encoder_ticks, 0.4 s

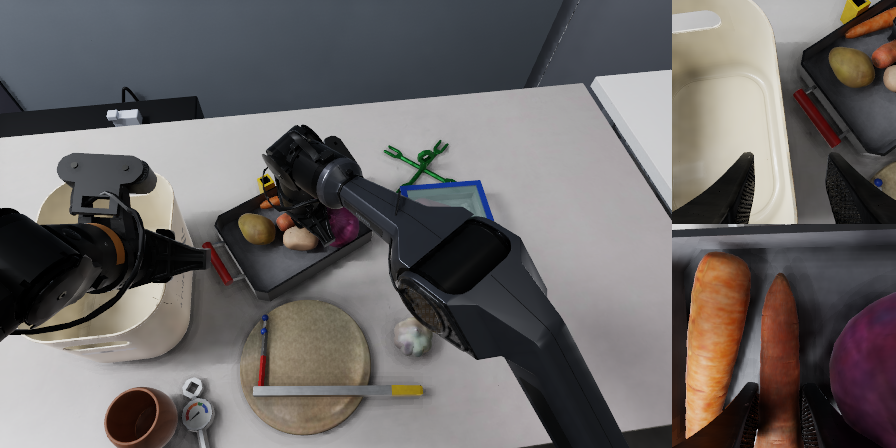R joints 39 144 -120 -10 58 101, 477 -34 22, 29 -2 -96, -87 -42 -26, 24. L joints -42 86 -63 21 45 -35, 334 146 191, 54 -5 -84, -16 -99 -5, 39. Camera 60 -30 639, 53 -7 -85, -14 -99 0
2492,3685,687,1938,2707,3194,24,1574,3030,1328,2290,2563,1654,39

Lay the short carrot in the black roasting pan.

2487,3688,674,1941,2706,3188,39,1545,3098,1265,2337,2632,1540,38
